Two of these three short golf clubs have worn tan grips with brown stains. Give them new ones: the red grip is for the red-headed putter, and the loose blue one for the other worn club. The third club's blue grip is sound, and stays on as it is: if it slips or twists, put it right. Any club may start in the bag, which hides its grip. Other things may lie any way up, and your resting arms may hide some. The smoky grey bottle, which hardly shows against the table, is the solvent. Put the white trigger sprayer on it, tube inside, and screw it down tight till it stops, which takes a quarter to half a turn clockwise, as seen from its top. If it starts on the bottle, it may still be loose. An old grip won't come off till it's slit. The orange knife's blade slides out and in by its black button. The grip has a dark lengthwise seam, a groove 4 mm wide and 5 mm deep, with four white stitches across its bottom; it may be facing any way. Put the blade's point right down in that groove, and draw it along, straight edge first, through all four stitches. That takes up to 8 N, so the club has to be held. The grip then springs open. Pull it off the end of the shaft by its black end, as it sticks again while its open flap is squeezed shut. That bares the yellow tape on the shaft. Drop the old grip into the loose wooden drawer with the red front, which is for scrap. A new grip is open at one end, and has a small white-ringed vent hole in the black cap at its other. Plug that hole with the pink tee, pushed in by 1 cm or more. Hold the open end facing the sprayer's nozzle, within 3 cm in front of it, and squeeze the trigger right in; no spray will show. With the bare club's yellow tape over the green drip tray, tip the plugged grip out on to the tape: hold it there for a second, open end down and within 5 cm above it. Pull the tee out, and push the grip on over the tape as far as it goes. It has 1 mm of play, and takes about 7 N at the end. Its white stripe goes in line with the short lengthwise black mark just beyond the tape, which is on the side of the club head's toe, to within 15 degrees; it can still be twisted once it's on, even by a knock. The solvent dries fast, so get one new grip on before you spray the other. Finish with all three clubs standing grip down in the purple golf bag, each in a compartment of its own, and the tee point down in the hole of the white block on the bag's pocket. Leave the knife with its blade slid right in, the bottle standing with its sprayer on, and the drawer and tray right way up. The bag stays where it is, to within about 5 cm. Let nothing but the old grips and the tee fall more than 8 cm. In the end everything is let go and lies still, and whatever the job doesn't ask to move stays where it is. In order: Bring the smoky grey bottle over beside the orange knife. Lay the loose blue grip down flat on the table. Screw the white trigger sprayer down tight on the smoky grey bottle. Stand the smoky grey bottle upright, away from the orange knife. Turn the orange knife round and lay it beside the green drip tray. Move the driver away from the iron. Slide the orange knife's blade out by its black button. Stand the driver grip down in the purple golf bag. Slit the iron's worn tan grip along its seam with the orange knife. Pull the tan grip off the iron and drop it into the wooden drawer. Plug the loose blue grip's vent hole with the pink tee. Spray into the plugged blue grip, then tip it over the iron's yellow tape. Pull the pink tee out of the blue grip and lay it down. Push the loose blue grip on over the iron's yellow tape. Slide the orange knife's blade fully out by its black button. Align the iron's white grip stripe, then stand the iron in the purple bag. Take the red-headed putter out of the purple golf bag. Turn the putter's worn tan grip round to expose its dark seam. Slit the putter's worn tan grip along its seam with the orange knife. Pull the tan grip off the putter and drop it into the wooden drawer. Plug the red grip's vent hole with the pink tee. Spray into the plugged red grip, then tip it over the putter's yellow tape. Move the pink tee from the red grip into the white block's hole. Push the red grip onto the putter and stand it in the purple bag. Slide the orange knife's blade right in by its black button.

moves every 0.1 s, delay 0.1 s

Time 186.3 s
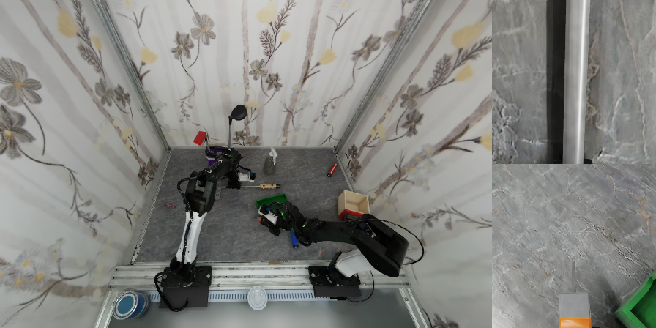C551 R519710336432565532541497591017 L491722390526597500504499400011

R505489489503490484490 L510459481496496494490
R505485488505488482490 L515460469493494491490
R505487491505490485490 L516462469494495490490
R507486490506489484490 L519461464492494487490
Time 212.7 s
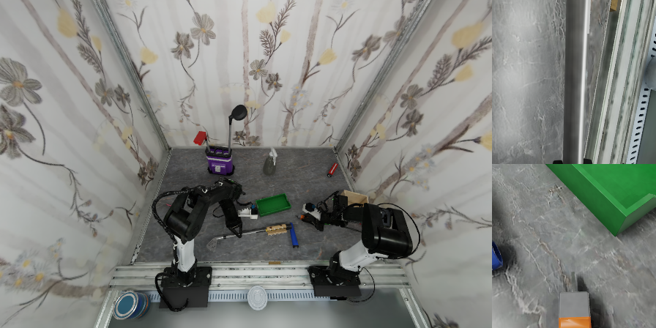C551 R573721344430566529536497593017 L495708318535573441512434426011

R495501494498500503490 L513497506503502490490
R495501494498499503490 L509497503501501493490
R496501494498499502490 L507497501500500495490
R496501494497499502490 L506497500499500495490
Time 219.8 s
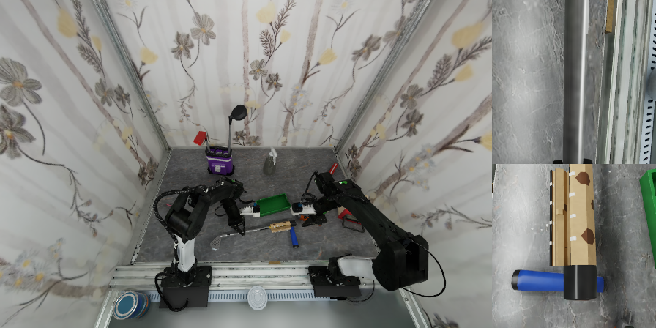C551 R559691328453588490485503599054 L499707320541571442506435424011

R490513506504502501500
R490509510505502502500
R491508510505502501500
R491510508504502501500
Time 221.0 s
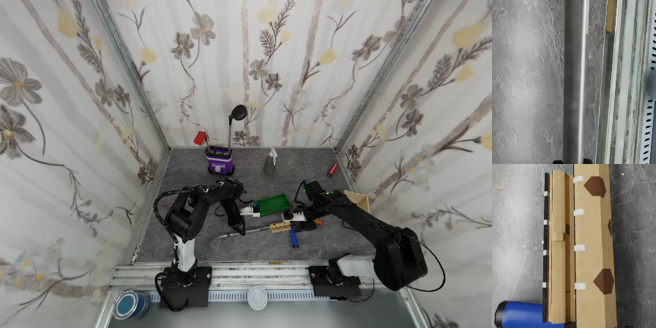C551 R553702327453588491486502599054 L499707320541571442506435424011

R498498506503501500500
R498497506503501500500
R499497506503501501500
R499497506503501501500
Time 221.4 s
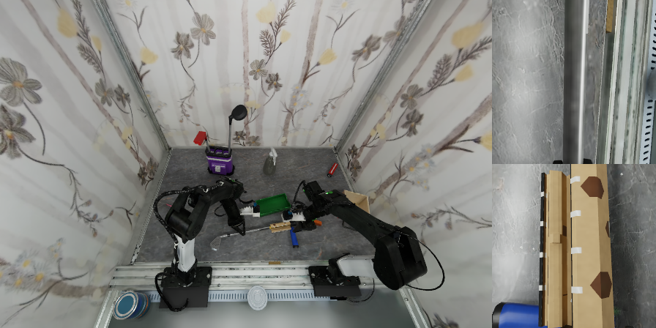C551 R553702327453588492486502599054 L499707320541571442506435424011

R499497506503501501500
R499497505
R499497505
R499497504
R499497504
R499497504
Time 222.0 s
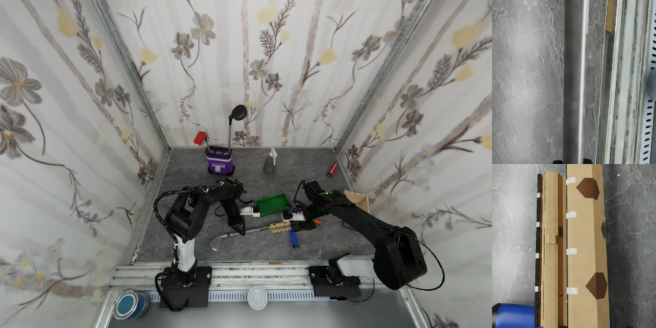C551 R553702328453588492486501599054 L499707320541571442506435424011

R499497503
R499497503
R499497503
R499497503
R500497503
R500497503
R500497502
R500497502
R500498502
R500497502
R500497502
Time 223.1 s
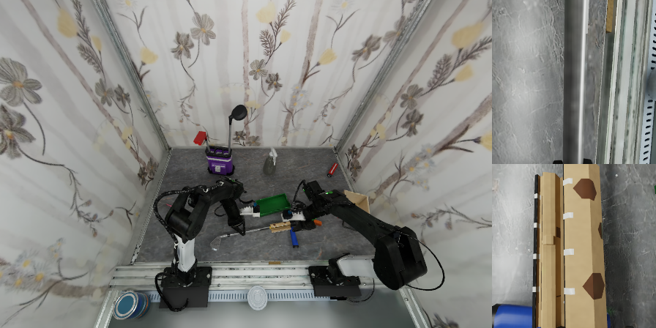C551 R553702328453588493486501599054 L499707320541571442506435424011

R500498502
R500498502
R500498502
R500497502
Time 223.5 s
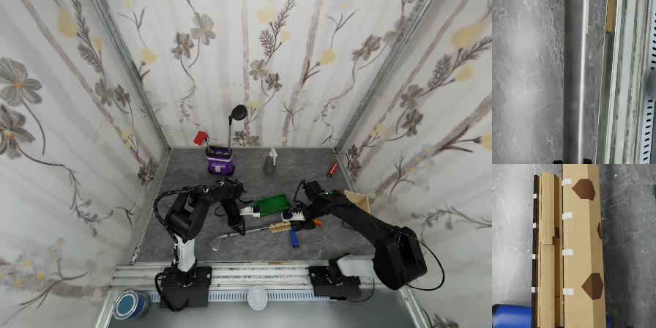C551 R553702328453588493486500599054 L499707320541571442506435424011

R500498502
R500498502
R500498501
R500498501
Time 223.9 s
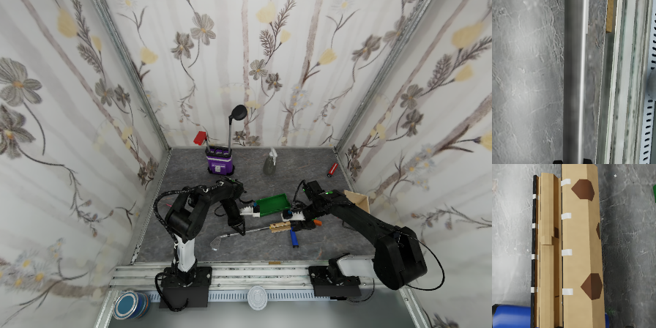C551 R553702328453588493486500599054 L499707320541571442506435424011

R500498501501501500460
R500498501501501500460
R500498501501500500465
R500498501501500500473
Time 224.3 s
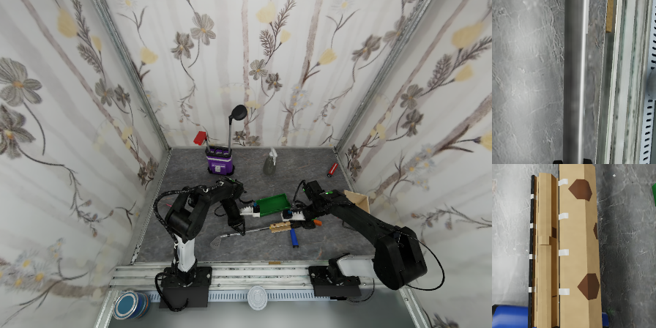C551 R553702328452588493487500599028 L499707320541571442506435424011

R500498501501500500473
R500498501501500500473
R500497501
R500498501
R500498501
R500498501
R500498501
R500498501
R500498501
R500498501
R500498501
hold
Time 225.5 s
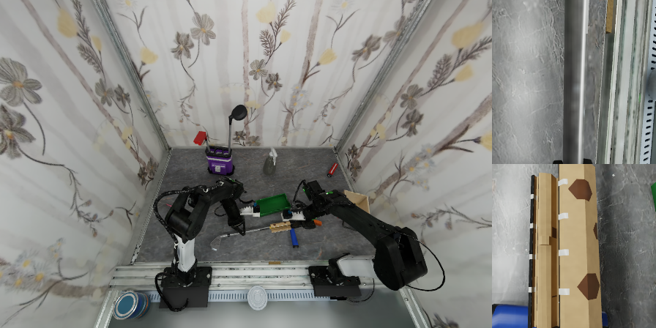C551 R553702328453588494487500599028 L499707320541571442505435424011

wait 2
R505498501 L494500499
R510497502 L489501498
R515497502 L480502496
R518497503 L472502495
R523495504 L470501496
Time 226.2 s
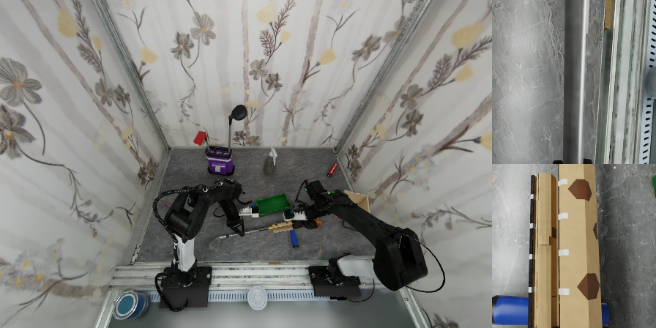C551 R556702329453588494487500599028 L496709319543569441505433426011

R526495504 L471499496502502502490
R526495502 L475497497503503503490
R518497499 L479497495502503504490
R514498498498497500490 L480497494502503504490
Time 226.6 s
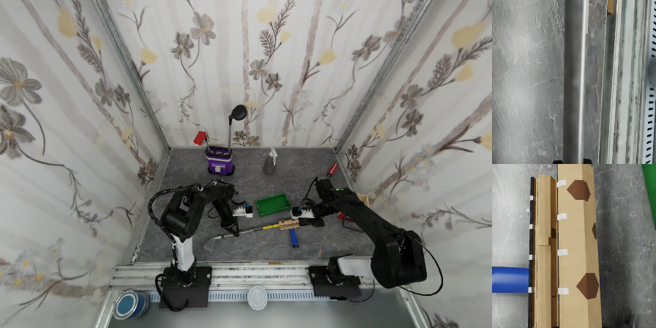C551 R564700331453588496489499599028 L491710319544568442505433426011

R511499498498497500490 L481497494502503504490
R509499499498497501490 L483497496502503504490
R508500499498497501490 L485496497502503504490
R508500498498497501490 L487496497502503503490
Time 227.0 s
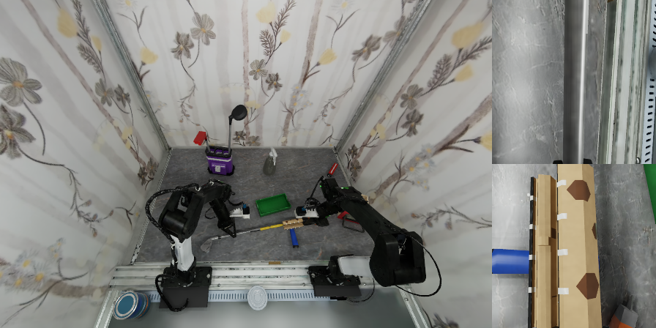C551 R567700331453588496488498599028 L488710318543569442505433425011

R507500498498498501490 L488496497502502503490
R506500498498498501490 L490496497502502503490
R506501498497498501490 L491496497502502503490
R506501498497498501490 L492495497502502503490
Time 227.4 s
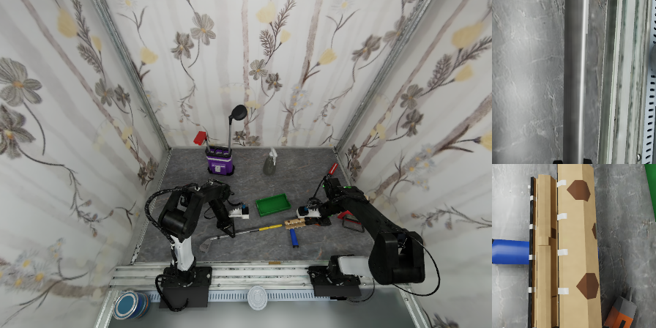C551 R569699331453588496488498599028 L487710318543569442505433426011

R505501498497498501490 L492495497502502503490
R503501497497498501490 L492495497502502503490
R503501497497498501490 L492495497502502503490
R502501497497499501490 L492496497502502503490
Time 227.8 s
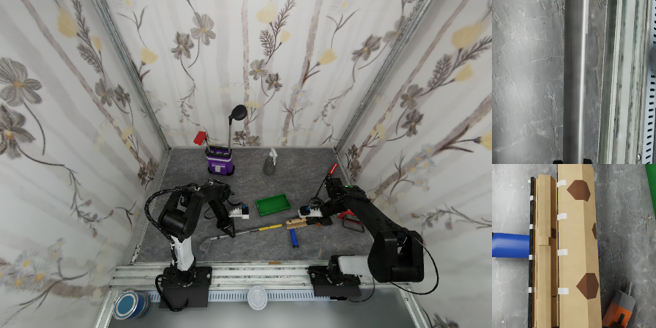C551 R570699332453588496487498599028 L487710318543569442505434425011

R501501497497499501490 L493496497502502502490
R500501497497499501490 L494498498
R500501497497499501490 L495500499
R500501497497499501490 L496500499
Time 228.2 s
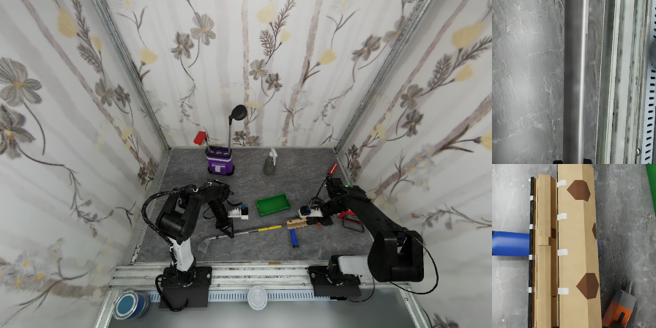C551 R571699332453588496487498599028 L486709318542570442504435424011

R500501497497499501490 L497500499
R500501498 L497499499
L497499499
L497499499
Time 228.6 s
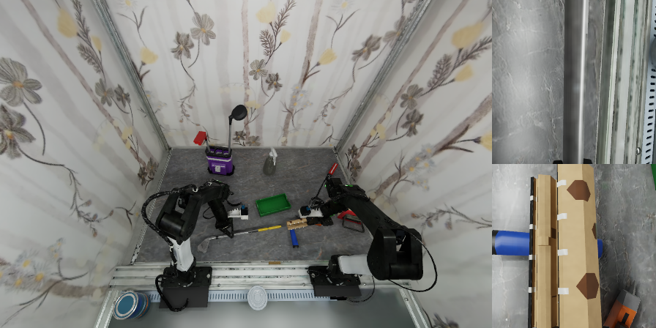C551 R571700331453588494486500599028 L486709318542570442504435424011

L497499499
L498499499
L498499500
L498499500
L498500500
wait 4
R511496509502502494490
R522493519505504488490
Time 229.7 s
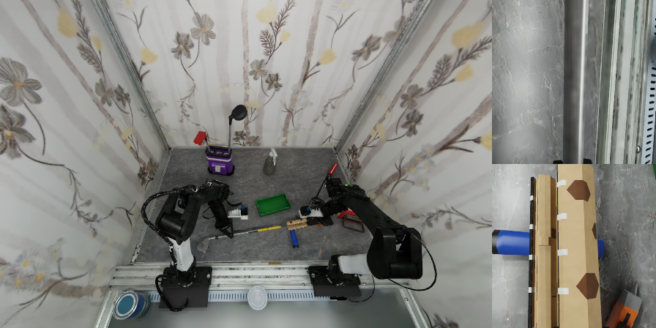C551 R571699331453588493487500599028 L485709318541571442505435424011

R526493521505505486490
R533493521505506482490 L503499515504503499490
R538494520504508480490 L507499529508506498490
R536494518503508481490 L509499535510506498490
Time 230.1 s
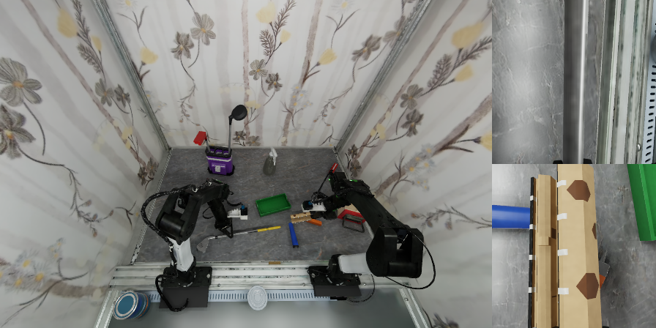C551 R578696339464593502491494599028 L486708320540572444503438422011

R538492518503509480490 L511503539510507498490
R540490518503510479490 L509505538509508498490
R538490516503509480490 L509506536509508498490
R541487516504510479490 L509505537510509498490
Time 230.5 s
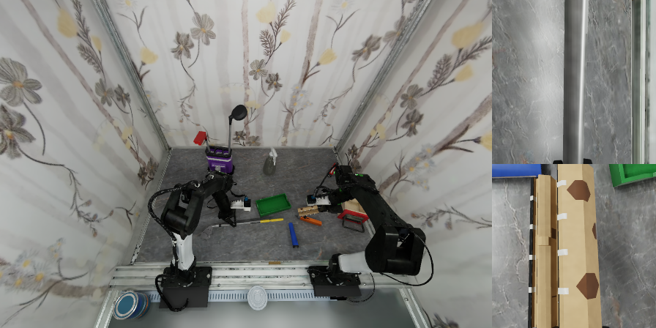C551 R588692346479597509497490599028 L489707333539578450495448415011

R543485515504511479490 L509505538511509499490
R541486514503511480490 L509505536510508499490
R542483514504512480490 L509506537510509499490
R543481513504512479490 L509507538510509499490
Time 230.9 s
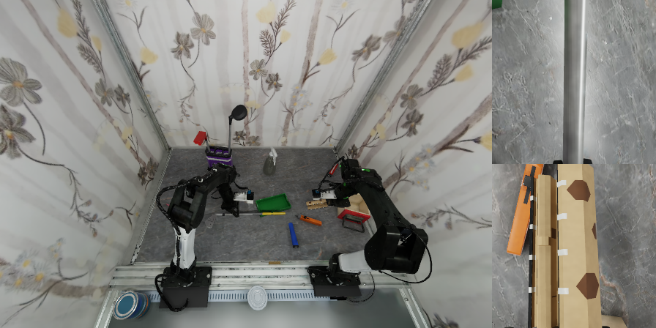C551 R598687350496599514503486599028 L492706344537582457487458410011

R541481512504512480490 L509507536510509499490
R543478512505512480490 L509508537511509499490
R544477510505513479490 L509507537511509499490
R542478509505513480490 L509508536511509500490
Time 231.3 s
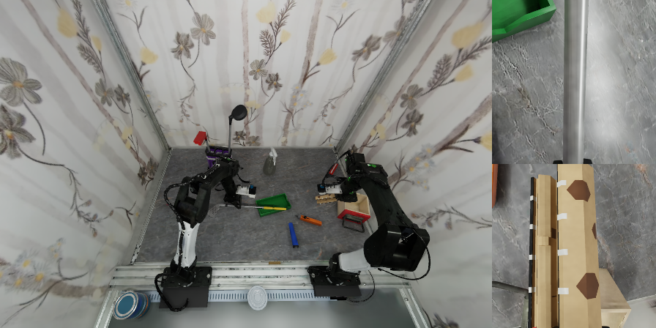C551 R609680354512598518509481598028 L494706355535586463479469407011

R545478507505513480490 L509508537512509500490
R549479505506514479490 L509508539512510500490
R544482504505513481490 L509508535511509500490
R547486502506514480490 L510509536512509500490
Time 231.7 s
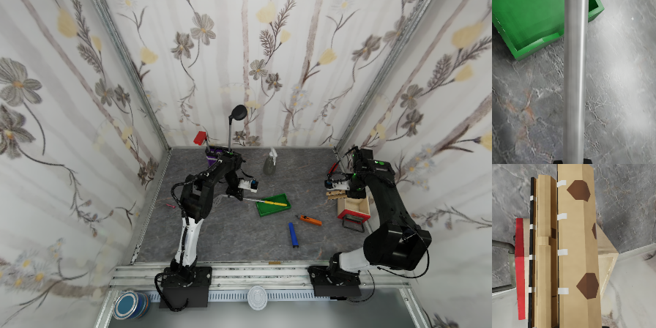C551 R620676354528594518516477596028 L497706366533590471471480406011

R550488501507514479490 L509509535512509500490
R549491501508514479490 L509509534511509500490
R548496496507513480490 L508514528509507500490
R543497494507512481490 L506519520507506501490
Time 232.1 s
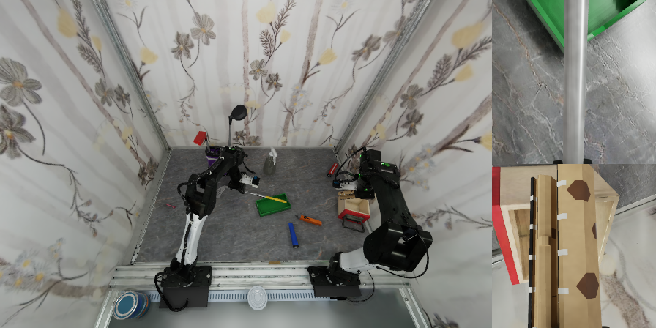C551 R631676353542590516524472593028 L498706375531592478464490407011

R539495493507510482490 L506520515505504501490
R534491495507508483490 L507524514505503500490
R529489498507507484490 L508526514505502499490
R524489499507506486490 L508526513505502499490
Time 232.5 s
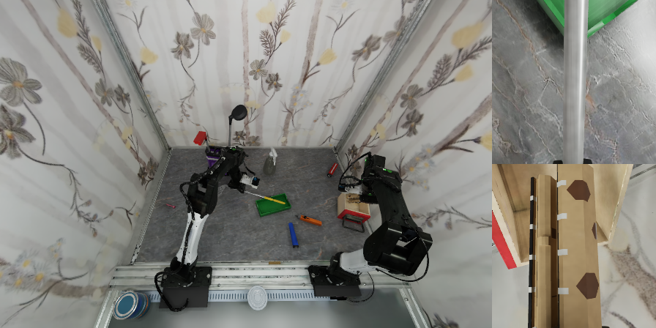C551 R639678350551585514528469591028 L498709376530593478462491408011

R518489501506504488490 L507527511504501499490
R514488501505503490490 L508526511504501499490
R512487502505503490490 L508525511503501499490
R511488501505503491490 L508522511503501499490
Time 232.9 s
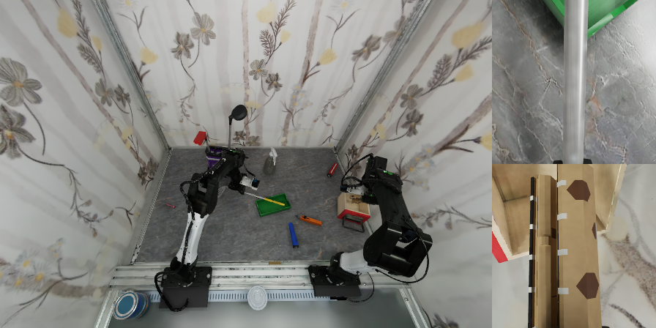C551 R641678350553584514529467590028 L498713376530593479461491408011

R510488501504503491490 L508522510503501499490
R510489500504503492490 L507522509503501499490
R510489500504503492490 L507522508503501499490
R509489500504503492490 L507520509503501499490
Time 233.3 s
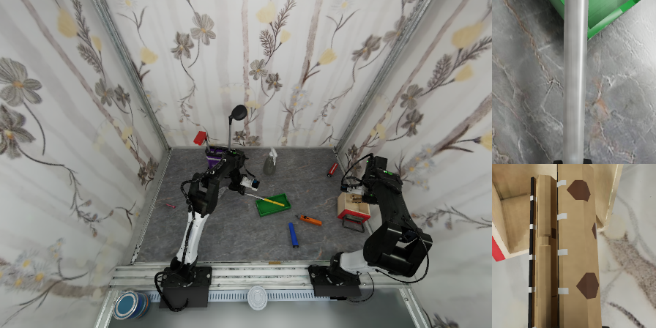C551 R642678350554583514529466590028 L498715376530593479461491408011

R509489500504503492490 L507517509503501499490
R509489500504503492490 L507516509503501499490
R509489500504503492490 L507515508
R509489500504503492490 L507515508
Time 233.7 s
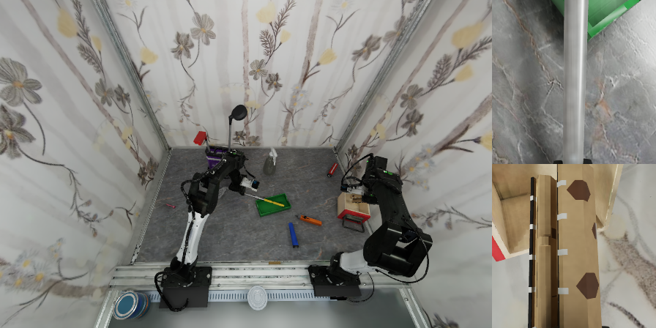C551 R642678350554583514528466590028 L498716377530593479461492408011

R508490500504502493490 L506515508
R506493500503502495490 L506515508
R504496501501501497490 L507515508
R502499501 L507515507
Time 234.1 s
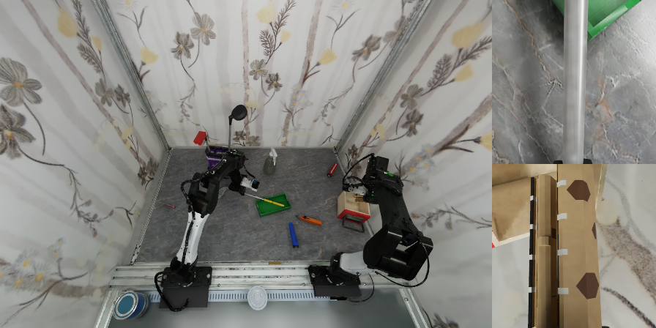C551 R644676350559579516528462588028 L498716377530593479461492408011

L507515507
L507515508
L506515508
L506515507
L507515507
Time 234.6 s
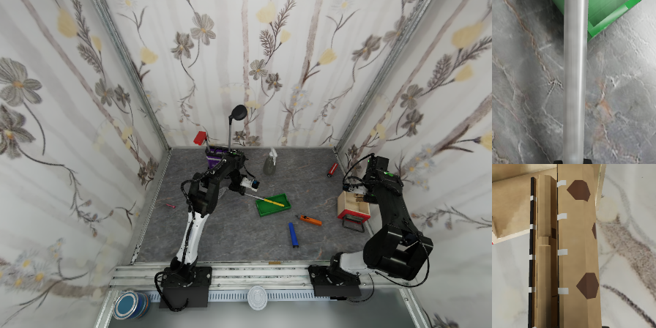C551 R644675350560579515528462588028 L498716377530593479461492408011

L506515507
L507514508
L507514508
L507514508
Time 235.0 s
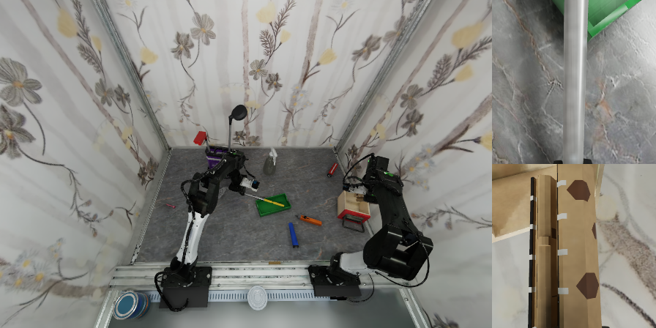C551 R644675350560579515528461588028 L498716377530593479461492408011

L507514508
L507514508
L506512507
L504506507
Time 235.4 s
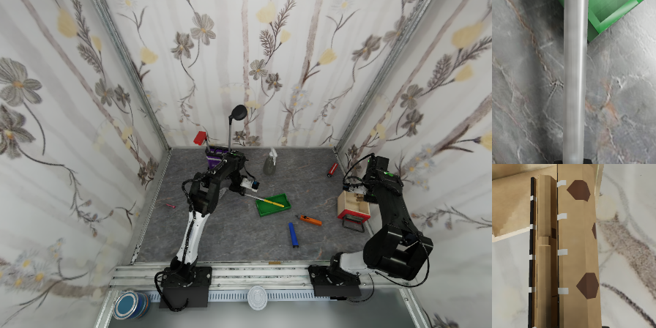C551 R644675350560579515528461588028 L498720378530593479461492408011

L503500505
L502499503
L502499502
L502499502
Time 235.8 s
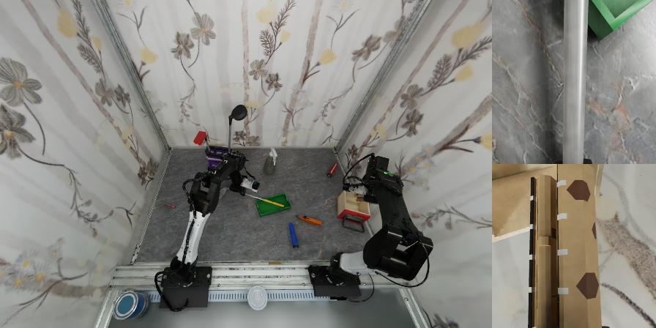C551 R644675350560579515528461588028 L499720378530593480461493408011

L502499502
L501499501
L502499501
L501499501
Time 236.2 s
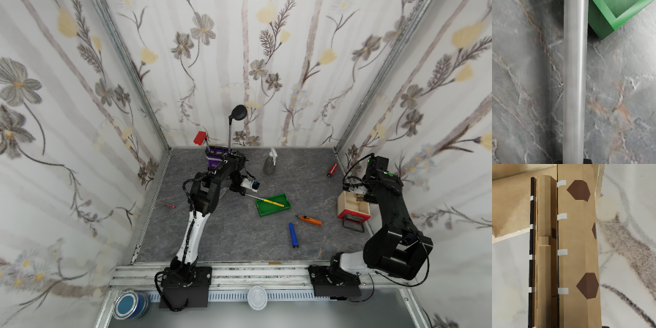C551 R644675350560579515528462588028 L499720379530593480461493408011

R500514500 L501499501501500500526
R499527500 L501499501501500500526
R498539500 L501499501501500500520
R499539502 L501499501
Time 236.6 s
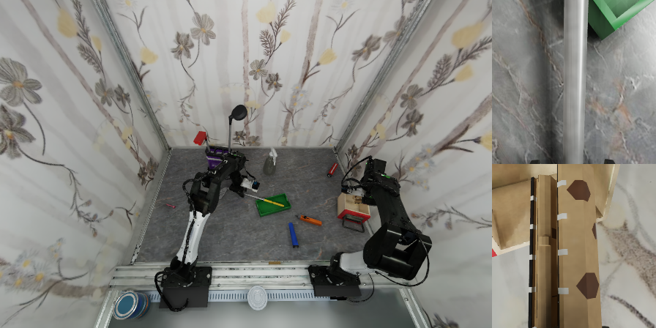C551 R644683349559580513529464589028 L499720379530593480461493408035

R501523505504500498534 L498485503
R502508507505500498534 L495472505
R502497508505500498528 L494467505
R501496506503500498500 L493470502
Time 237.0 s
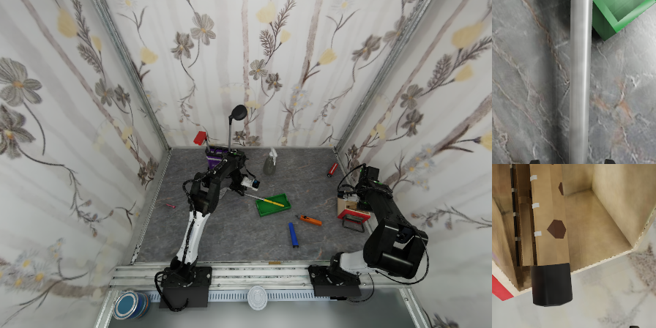C551 R644690349560579514529462588060 L499715381531594483460496408035

R494486501 L491482497
R490478499 L492489496497499501500
R487472497 L494492497
R491475496 L496493499
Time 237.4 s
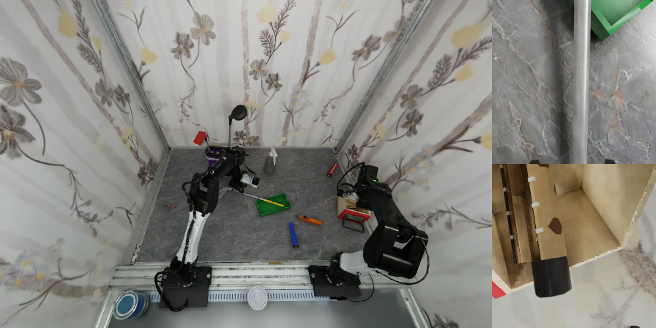C551 R642686351561578515528461588060 L498712380530593481460494408035

R492478493 L496494500
R492481492 L496495500
R492483494 L496495500
R493481495 L496491501
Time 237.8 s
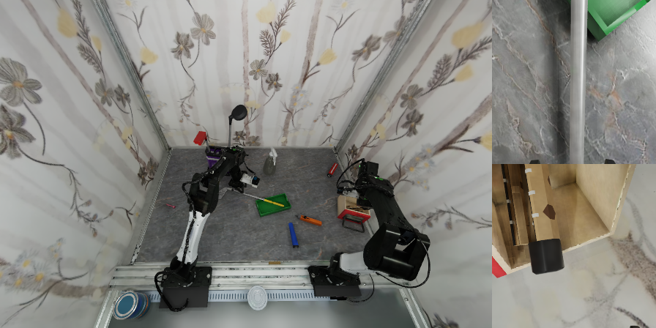C551 R641682350561578515529461588060 L498712380530593481460494408035

R493481494 L495487501
R493481494 L494485502
R493482495 L493487501
R494484495 L493490500
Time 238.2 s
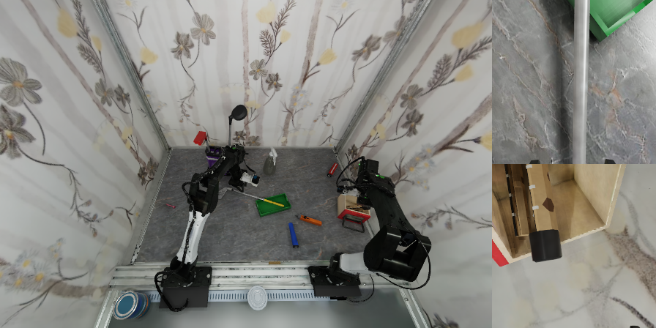C551 R639679350561578514529461588060 L498709381530594482461495408035

R495486495 L494491499
R496487495 L495493499
R496488496 L495494500
R496489497 L495496500
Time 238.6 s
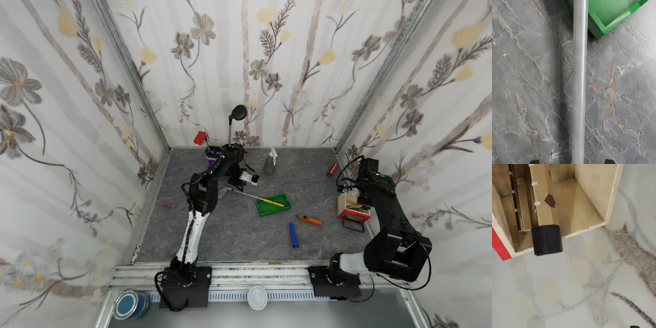C551 R639678349561578514529462588060 L497707381530594482461495408035

R497489497 L495497500
R497490497 L495498500
R498490497 L496499499
R498490498 L496499499
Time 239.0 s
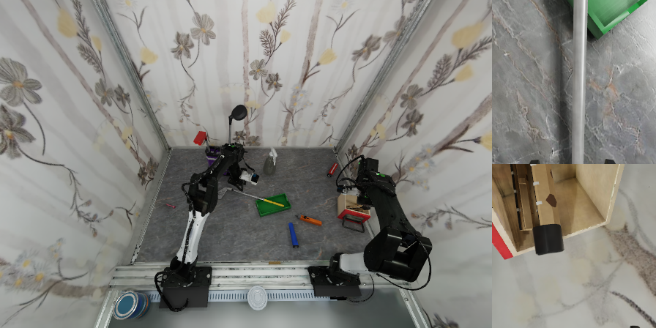C551 R639678349561578514529462588060 L497707381530594482461495408035

R498490497 L496498500
R498490497 L496499500
R498490498 L496499500
R498490498 L496499500
R498490498 L496499500
R498490498 L496499500
R498490498 L496499500
R498491498 L496499500
R498495498 L497498500
R499499498 L498499500
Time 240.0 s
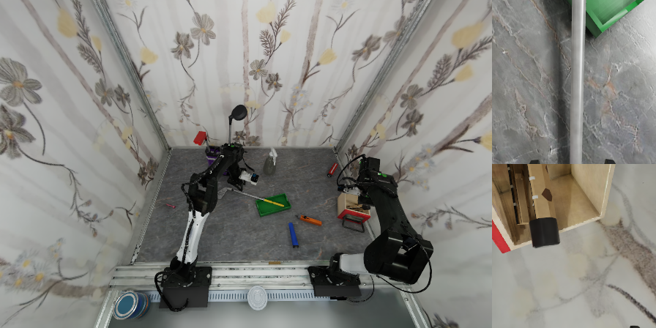C551 R638675349561578515529460587060 L496706381530593481461494408035

hold
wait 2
L493501501499493504500
L485502503499486507500
L479502504499479509500
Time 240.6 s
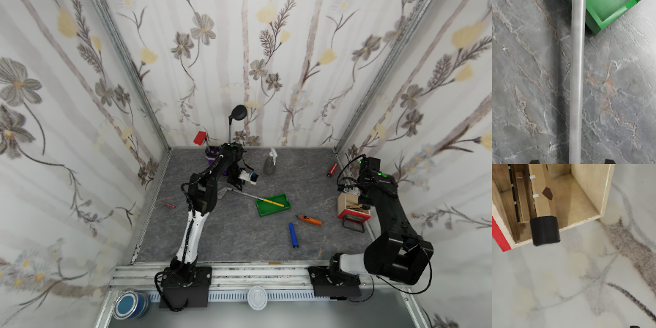C551 R638675348561578515529461587060 L495706381529594482464493407035

L475501505500474511500
L475494507503472511500
L477487510506472510500
L478484511508471509500
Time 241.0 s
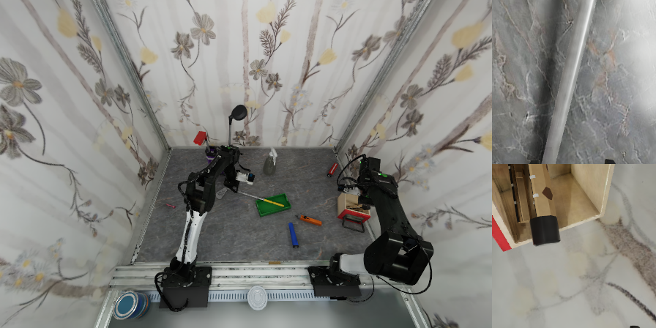C551 R638675348561578515529461587060 L487711380521596482488485402035

L477486511508471509500
L476489509507471509500
L476490509508470509500
L476490508508470509500
